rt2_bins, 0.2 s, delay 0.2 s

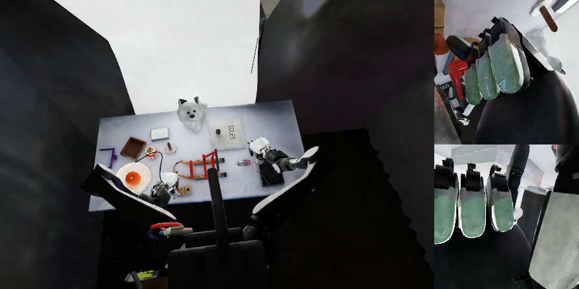R 387 -237 45, -14 55 -82, -97 -26 -1, 35, tips 30 97 69, 35 39 76, 15 70 -3, 30 67 -19, 44 66 -31. L 240 182 58, -8 -26 -96, 100 -4 -7, 15, tips 9 -94 84, 7 -52 87, 16 -80 19, 36 -79 13, 54 -79 7. Camera -182 -5 1281, 48 -3 -88, -9 -100 -1

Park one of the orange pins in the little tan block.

0 128 128 128 128 128 128 150 128 128 128 128 128 128 128 128 128 128 128 128 128 128 128 128 128 123 128 128 128 255 128 128 128 128 128 128 128 128 128 128 128 128 128 128 128
